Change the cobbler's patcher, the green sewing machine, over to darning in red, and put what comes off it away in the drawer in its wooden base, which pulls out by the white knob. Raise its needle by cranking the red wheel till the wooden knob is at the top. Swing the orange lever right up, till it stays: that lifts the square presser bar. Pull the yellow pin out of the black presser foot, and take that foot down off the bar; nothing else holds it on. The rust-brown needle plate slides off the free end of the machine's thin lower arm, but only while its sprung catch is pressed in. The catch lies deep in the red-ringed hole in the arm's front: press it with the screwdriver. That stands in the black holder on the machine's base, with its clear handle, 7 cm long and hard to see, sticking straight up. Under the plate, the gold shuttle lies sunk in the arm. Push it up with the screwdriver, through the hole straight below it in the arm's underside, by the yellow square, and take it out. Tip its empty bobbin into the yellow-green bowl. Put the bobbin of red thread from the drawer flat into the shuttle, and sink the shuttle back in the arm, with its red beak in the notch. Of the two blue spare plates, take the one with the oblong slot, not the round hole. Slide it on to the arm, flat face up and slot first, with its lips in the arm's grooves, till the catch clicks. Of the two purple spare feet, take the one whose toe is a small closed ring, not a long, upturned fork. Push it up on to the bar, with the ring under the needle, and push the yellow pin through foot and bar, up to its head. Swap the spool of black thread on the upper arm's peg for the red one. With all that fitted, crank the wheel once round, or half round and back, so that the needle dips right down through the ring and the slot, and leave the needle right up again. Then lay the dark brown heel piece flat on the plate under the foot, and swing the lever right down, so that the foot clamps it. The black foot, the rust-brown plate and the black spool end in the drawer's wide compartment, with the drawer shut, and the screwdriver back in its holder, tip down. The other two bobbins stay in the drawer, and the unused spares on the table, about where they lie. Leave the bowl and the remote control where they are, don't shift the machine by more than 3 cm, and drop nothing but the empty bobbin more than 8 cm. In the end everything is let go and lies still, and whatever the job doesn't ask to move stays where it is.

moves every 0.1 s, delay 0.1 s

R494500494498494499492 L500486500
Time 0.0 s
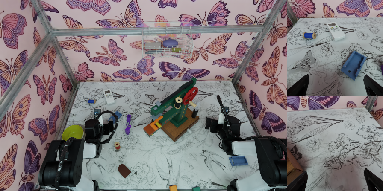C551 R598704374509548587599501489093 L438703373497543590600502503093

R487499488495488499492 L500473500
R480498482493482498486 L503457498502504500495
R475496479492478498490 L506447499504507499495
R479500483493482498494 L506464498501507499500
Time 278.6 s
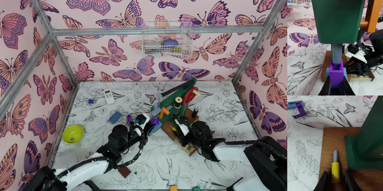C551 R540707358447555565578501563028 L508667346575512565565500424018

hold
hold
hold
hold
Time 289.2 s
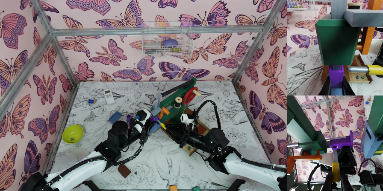C551 R519657335409490540483597485012 L508661347575513565566500424018

R500502500
R500502500
R500502500
R500502500
R500502500
R500502500
R500502500
R500502500
R500502500
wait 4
R500502500
R500502501
R500502503
R499502503500498500490
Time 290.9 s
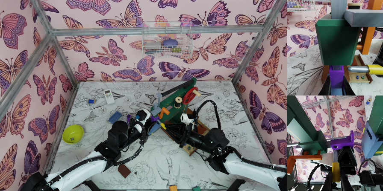C551 R519657335409490540483597486012 L508661347575513565566500424018

R498501503
R499498502501497501490
R499493500503497502490
R499491499503497503490
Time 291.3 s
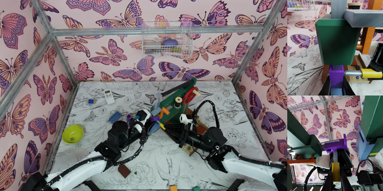C551 R519660336408493539485597484012 L508661347575513565566500424018

R499491499503498503490
R500491498502498503490
R500492498502499502490
R501492499502499502490
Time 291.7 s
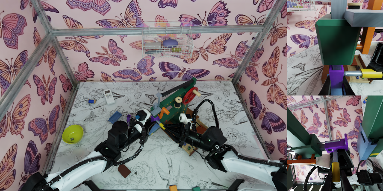C551 R518659336408492538485598484012 L508661347575513565566500424018

R501493500
R501495500
R500497499
hold
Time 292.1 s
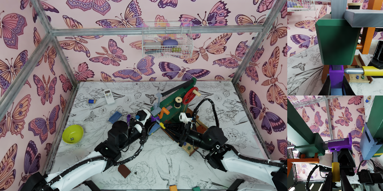C551 R519658336408490537483598486012 L508661347575513565566500424018

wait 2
R500499500
R500498500
R500498501
R500497501
R499499502
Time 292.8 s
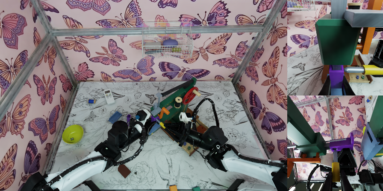C551 R518657336408489537483598486012 L508661347575513565566500424018

R498500502
R498501503
R498503504
R496505505
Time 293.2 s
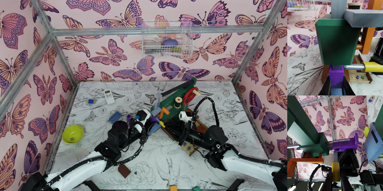C551 R518656336408488537482598487012 L508661347575513565566500424018

R494506505
R492506507
R500500500500500500490
hold
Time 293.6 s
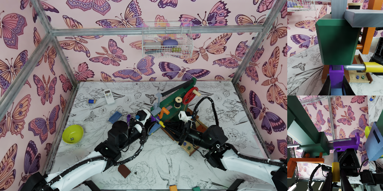C551 R518655336407487536482598488012 L508661347575513565566500425018

hold
hold
R501502499
R503504498498501499490
R504506498498501498490
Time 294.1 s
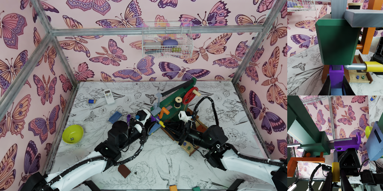C551 R518655336408487536481598488012 L508661347575513565566500425018

R505509497497501497490
R504514499496501497490
R502518500495501496490
R501520501495501496490
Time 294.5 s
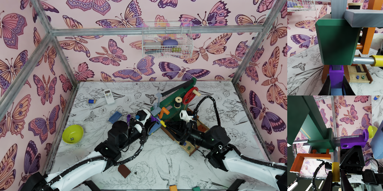C551 R519652335408485535480597490012 L508661347575513565566500425018

R500520502495501496490
R499520503495501496490
R499520504495501496490
R499520503495501496490
R499519503495501496490
R500517502496501497490
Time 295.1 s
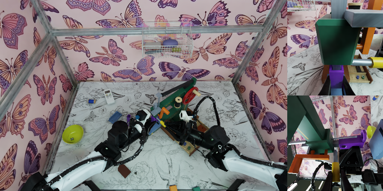C551 R519653335408485535480597489012 L508661347575513565566500425018

R500517503496501497490
R500517503496501497490
R500515502496501497490
R501511501497501498490
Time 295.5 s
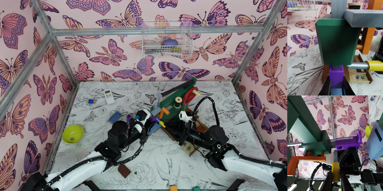C551 R518655336408487536482598487012 L508661347575513565566500425018

R501507500
R500504500
R500503500
hold
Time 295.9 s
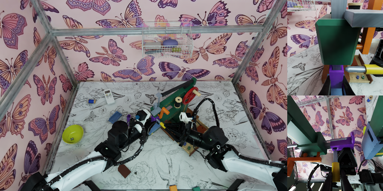C551 R519657336408489537483597486012 L508661347575513565566500425018

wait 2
R499501500
R499500501
R499500502
R498499503
R498498503
R498497503
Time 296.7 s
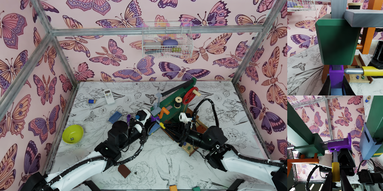C551 R518658336408490537484597485012 L508661347575513565566500425018

R498494503
R498493503
R498492502
R498492502
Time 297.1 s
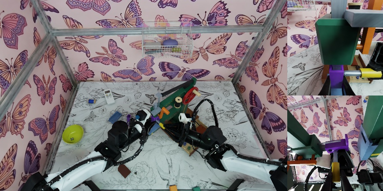C551 R518659337408491537484597484012 L508661347575513565566500425018

R498492502
R498492502
R498492502
R498492502
R498492502
R498492502
R499492500
R500492498
R502492496501500503490
R504492495501501503490
R504492496501501503490
R503492497501501503490
R501492498
R500492499
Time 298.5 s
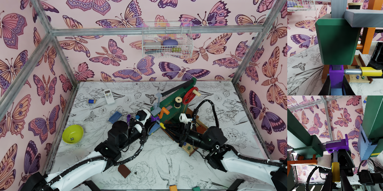C551 R519659337408491538483597483012 L508661347575513565566500425018

R499492499502499502490
R498492500502499502490
R498492499503499502490
R498492499503499502490
R499490499503499502490
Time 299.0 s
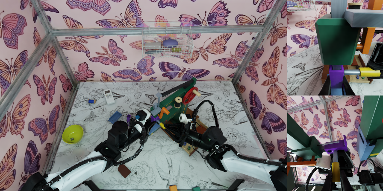C551 R519660337408492539483597482012 L508661347575513565566500425018

R499489499503499502490
R499489499503499502490
R499489499503500502490
R499490499503500502490
R499490499503500502490
R499490499503500502490
R499490499503500502490
R499490499503500502490
R500492500503500502490
R501495501
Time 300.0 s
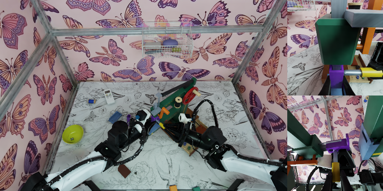C551 R518659337408491538483597482012 L508661347575513565566500425018

R502498501
R502504501
R502505501
R502505501
R501504500
R501504500
R501504500
R501504500
R501504500
R501504500
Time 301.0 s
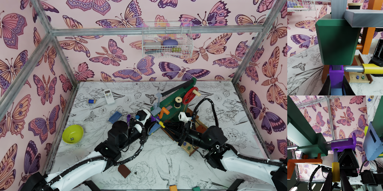C551 R518656336408488537481597485012 L508661347575513565566500425018

R500505499
R500505500
R500505500
R500505499
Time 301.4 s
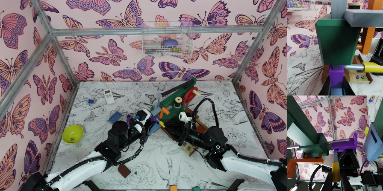C551 R518656337408487538480597486012 L508661347575513565566500425018

R499505500
R499505500
R499503500
R499503500
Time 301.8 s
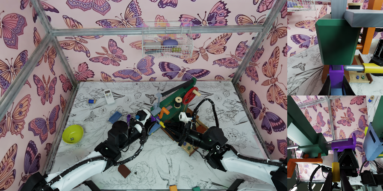C551 R518657336408488538481597486012 L508661347575513565566500425018

R499504500
R499505500
R498505501
R498505502
R497504502
R498501502
R498498502
R497498503
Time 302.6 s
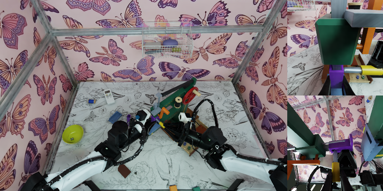C551 R518658337408489538482597485012 L508661347575514565566500425018

R497497504
R496496504
R496495504
R496495504
R497496504
R497496504
R497496504
R497496503
R499497501
R500498501
